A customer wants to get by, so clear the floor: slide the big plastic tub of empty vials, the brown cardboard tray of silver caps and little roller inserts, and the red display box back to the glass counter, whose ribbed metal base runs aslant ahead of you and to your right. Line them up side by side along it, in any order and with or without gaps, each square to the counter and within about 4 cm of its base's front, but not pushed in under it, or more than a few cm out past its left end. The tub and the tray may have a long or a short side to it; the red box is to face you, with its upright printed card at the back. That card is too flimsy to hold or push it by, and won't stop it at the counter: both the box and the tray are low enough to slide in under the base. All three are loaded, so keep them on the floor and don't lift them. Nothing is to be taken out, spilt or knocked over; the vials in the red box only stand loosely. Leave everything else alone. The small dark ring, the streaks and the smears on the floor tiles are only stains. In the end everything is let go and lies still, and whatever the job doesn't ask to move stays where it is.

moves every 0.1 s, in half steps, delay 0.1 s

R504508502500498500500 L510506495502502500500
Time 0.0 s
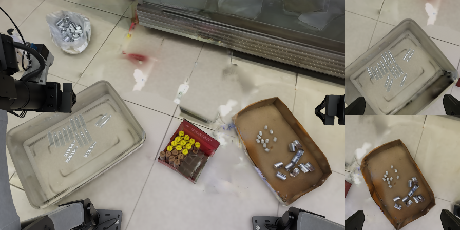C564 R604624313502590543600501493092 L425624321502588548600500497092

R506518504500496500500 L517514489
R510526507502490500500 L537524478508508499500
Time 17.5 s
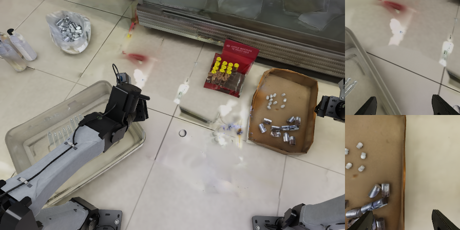C564 R635669336511592537595502469075 L467663339506570571599487505065

R469434516516492505508 L432496444492500493500
R473440520518494503500 L459494456496502494500
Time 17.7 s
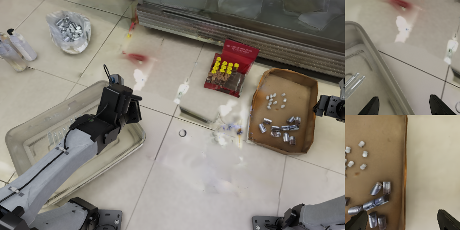C564 R634668335510592537595502470085 L461662337504571570599486509060

R475440518518494503500 L461496456496504494493
R473442514516494505500 L453502451492502495493
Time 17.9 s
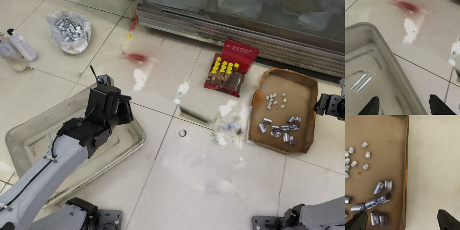C564 R633666335510592538595502470085 L456660335503571570598485511059

R471438514516494505500 L436500444492500493500
R473442518518494503500 L463498456496504492500
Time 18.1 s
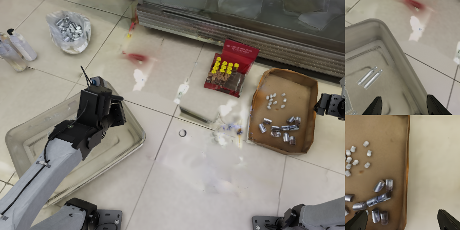C564 R633664334510592537596502471085 L450659332501572569598484515054

R473442518518494503506 L467502458496506492494
R473442514516494505506 L459508452492504493494
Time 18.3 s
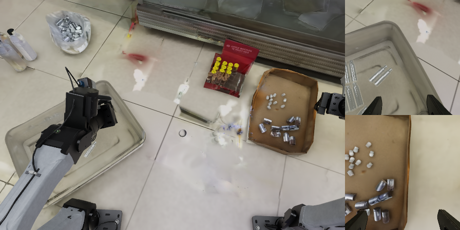C564 R632663335510592538596501471086 L445657331500572569597483517052

R473438512514494505500 L442506446491502491500
R475442516516494505500 L469504458496506492500
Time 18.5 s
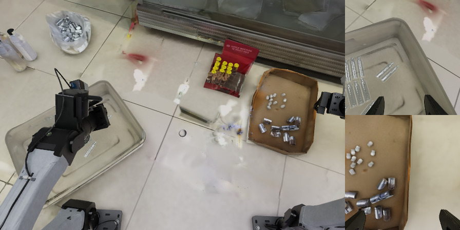C564 R632662334510592537596501472090 L441657329499573568597483520048

R477450517518494503500 L473506460495508490494
R477458517516494505500 L467510454493506490494
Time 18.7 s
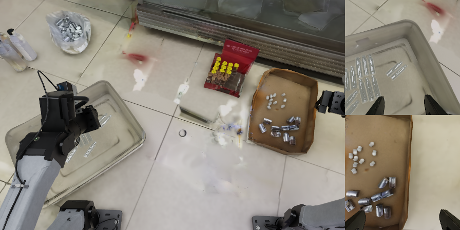C564 R631660334510592537596501472090 L434656326497574567595482524047

R477462515516496505500 L449508449495502490500
R479462515516496505500 L478502463499508490500
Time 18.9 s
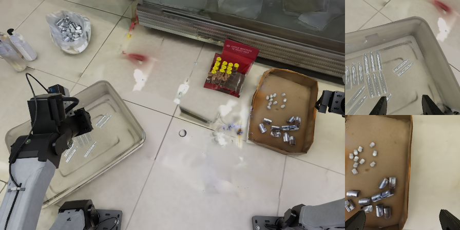C564 R631659334510592538596501473090 L428656323496575565594481528043

R479462515516496505500 L480504465499510490500
R481468515514498505500 L472508462497508488500
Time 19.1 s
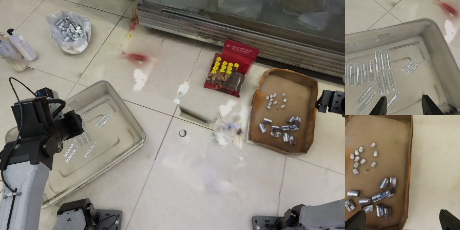C564 R631658334510592539596501473090 L423656320495576565593480531043

R487478513510498505500 L453504457499504488500
R491490509506500506500 L480498471503510492500
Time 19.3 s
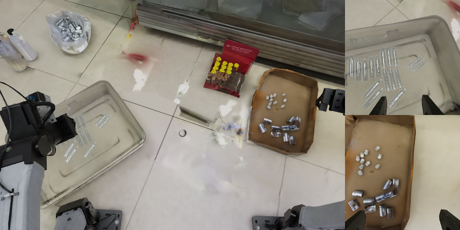C564 R629655335509590542597502475090 L417657317494578563591479535043

R496498504 L483494477505512492494
L472496476503508490494
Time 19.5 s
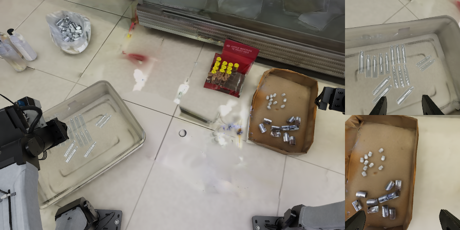C564 R629655336507590544597504475090 L412658314494578562590478537041

L454498471503504490500
L477490485508508494500
